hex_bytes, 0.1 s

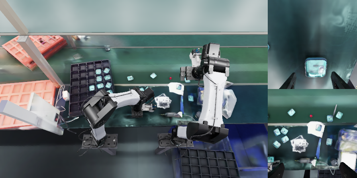R 302 624 431, -1 90 44, 100 1 1, 95. L 26 898 324, -2 100 0, 3 0 -100, 61. Camera 929, 1 87 49, 100 -1 0

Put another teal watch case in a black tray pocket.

8008008008008008000008008047FA8008008005B9
